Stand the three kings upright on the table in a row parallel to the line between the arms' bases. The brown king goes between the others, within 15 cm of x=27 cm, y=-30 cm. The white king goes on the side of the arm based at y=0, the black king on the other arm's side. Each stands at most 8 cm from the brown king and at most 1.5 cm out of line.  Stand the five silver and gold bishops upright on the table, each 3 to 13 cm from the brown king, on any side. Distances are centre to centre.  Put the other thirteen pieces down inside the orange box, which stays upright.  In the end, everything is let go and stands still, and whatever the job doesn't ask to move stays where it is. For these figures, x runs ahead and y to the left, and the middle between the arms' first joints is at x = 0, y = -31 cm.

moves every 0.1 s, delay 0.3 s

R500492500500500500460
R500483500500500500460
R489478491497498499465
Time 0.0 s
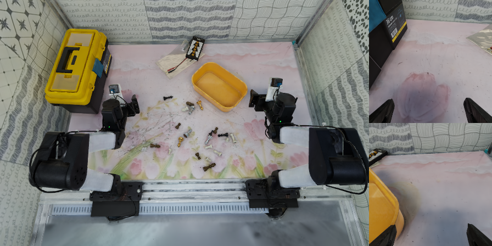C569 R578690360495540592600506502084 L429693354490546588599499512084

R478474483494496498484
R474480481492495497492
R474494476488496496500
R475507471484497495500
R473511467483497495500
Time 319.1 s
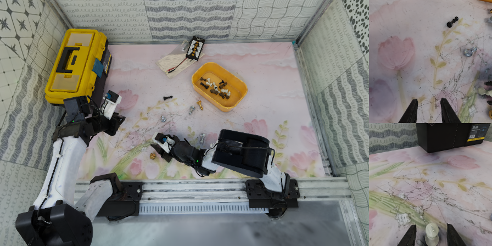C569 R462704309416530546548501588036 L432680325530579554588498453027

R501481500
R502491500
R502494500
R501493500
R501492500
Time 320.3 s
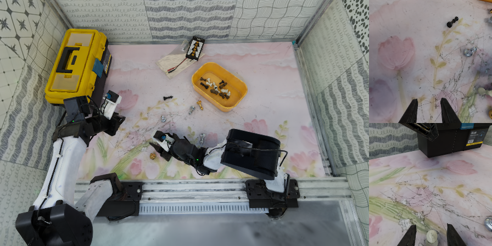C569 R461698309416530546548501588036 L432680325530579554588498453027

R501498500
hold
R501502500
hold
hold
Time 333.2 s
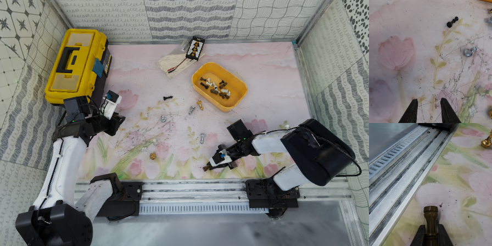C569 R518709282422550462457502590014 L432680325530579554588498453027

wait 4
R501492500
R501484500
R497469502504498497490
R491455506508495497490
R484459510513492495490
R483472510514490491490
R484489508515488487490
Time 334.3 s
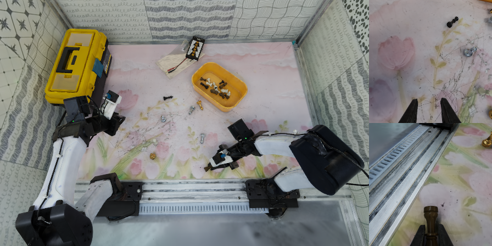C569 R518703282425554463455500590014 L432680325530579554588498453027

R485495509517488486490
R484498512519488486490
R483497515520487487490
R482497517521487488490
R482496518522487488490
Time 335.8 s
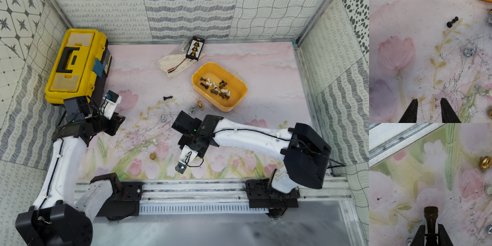C569 R494695297475597496413479544014 L432680325530579554588498453027

R480492519522486487490
R481492519522486487490
R482492519522485487490
R482492519522485487490
R483494519520486487490
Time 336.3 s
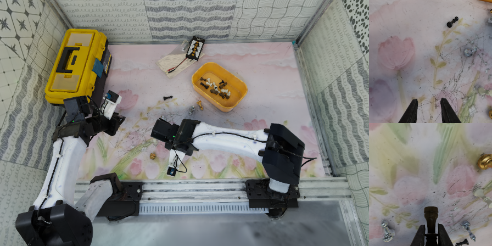C569 R485695302489598519404485524014 L432680325530579554588498453027

R484494517519488489490
R490494513514491492490
R492497510511493494490
R492498509509494495490
R490501508508494496490
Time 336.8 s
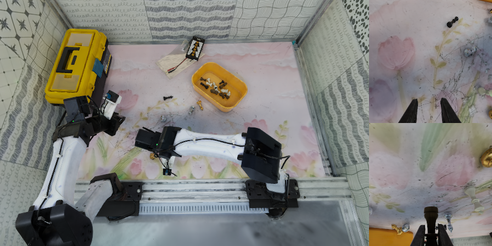C569 R479695307498592540400496506014 L432680325530579554588498453027

R491500506506495497490
R492500505504496499490
R491500504503497501490
R491502503502498502490
R492503503502498502490
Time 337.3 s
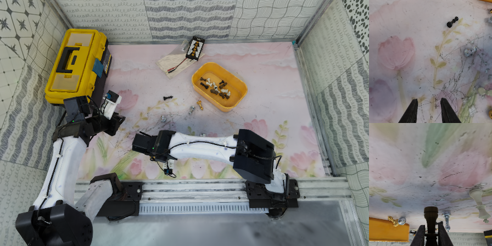C569 R479697308503589546400502501014 L432680325530579554588498453027

R494503502
R496502501
R497502501
R498501501
R498501501
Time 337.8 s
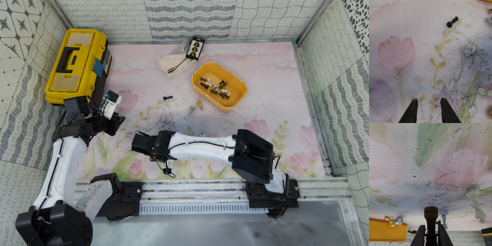C569 R477697309500588547400500501014 L432680325530579554588498453027

R498501501
R498501501
R498501501
R498501501
R498501501
R498501501
R498501501
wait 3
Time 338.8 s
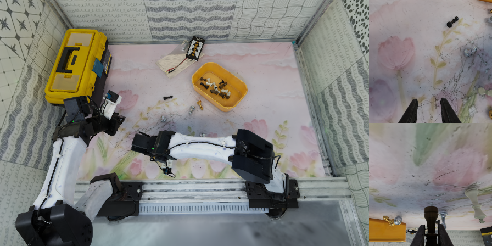C569 R477697309500588548400500500014 L432680325530579554588498453027

hold
R499507500
R499511500
R500514500
R500513500
R499510500
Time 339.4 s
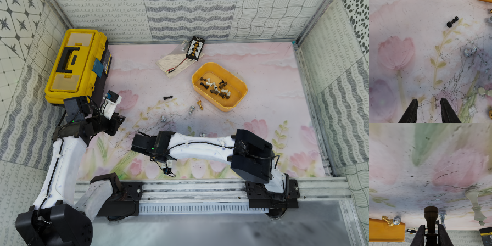C569 R476699310500588548400500499014 L432680325530579554588498453027

R498508501
R498508501
R499507501
R500506500
R500505500
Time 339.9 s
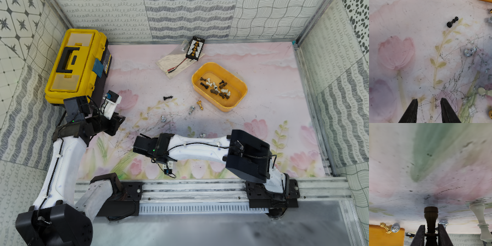C569 R477703309500588548400500499014 L432680325530579554588498453027

R500504500
R501504499
R501504499
R501504499
R501504499
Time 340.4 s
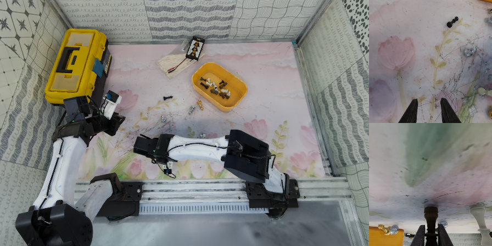C569 R476704310499587549400500499014 L432680325530579554588498453027

R502504499
R501504499
R502504499
R502504499
R501504499
R502504499
R502504499
R502504499
R502504499
R502504498
R502504498
R502504498
R502504498
R502504498
R501504498
R502504498498500499523
R501504498498500499523
R501504498498500499518
hold
R499496500
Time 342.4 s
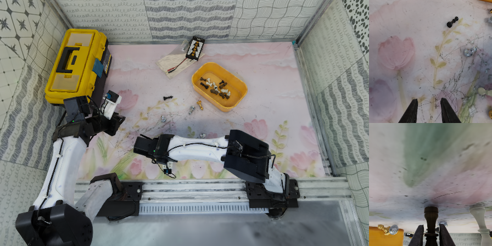C569 R477705310500587549400500499036 L432680325530579554588498453027

R499496500
R499491501
R499486501
R499476501
R498466501
R495461502501501503500
R495461502501501504500
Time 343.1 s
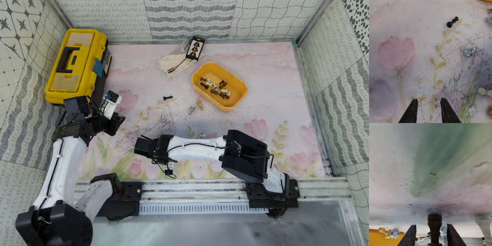C569 R478706309502588547400503499036 L432680325530579554588498453027

R496466502501501504500
R497471502501501505500
R496473502501501505500
R495474502502501506500
R494474502502501506500
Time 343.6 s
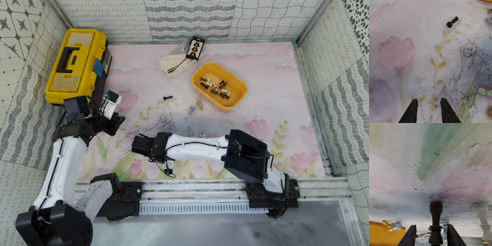C569 R478702309504588547400506499036 L432680325530579554588498453027

R494474502502501507500
R494474502502501507500
R494474502502501507500
R494474502502501506500
R494475502502501506500
R494478502501500505500
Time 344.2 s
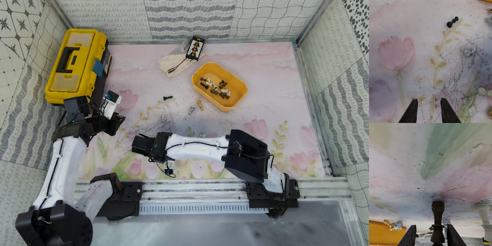C569 R478702309505588547400506499036 L432680325530579554588498453027

R495482502501500505500
R495484502501500504500
R495484502501501504500
R495484502501501504500
R495484502501501504500
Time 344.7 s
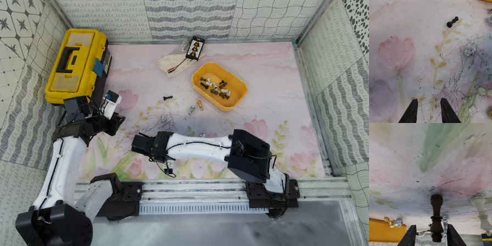C569 R478699309503588547400504499036 L432680325530579554588498453027

R495484502501500504500
R495485502501500504500
R496486502501500504500
R496488501501501504500
R496489501501501503500
R496489501501501503500
R496489501501500503500
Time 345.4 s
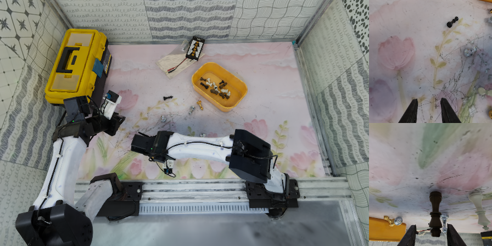C569 R477698309503588547400503499036 L432680325530579554588498453027

R497490501501500503500
R497490501501500503500
R497490501501500503500
R497484501501501503500
R497477501501501503500
R502468509499504504500
R508462518497507504500
R517472527494511504500
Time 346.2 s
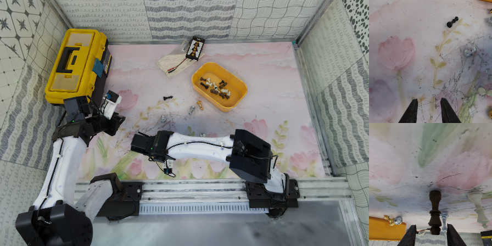C569 R477697309503588547400504499036 L432680325530579554588498453027

R525484536492515504500
R526496532491514503500
R524503529490513503491
R521505528490513504491
R517505526491512504495
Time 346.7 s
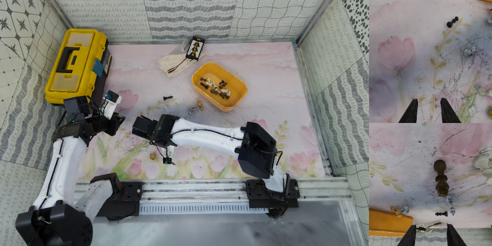C569 R483690320506591541401500512036 L432680325530579554588498453027

R518509529491513504500
R519514530490514503500
R517518525490512502500
R516521522490511501500
R514520517490509500500
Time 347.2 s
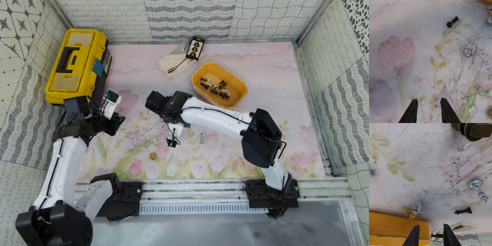C569 R491690332506595531404497529027 L432680325530579554588498453027

R511517515491508501500
R508515511493506500500
R508515507494505500500
R505516505495504500500
R505516505495504500500
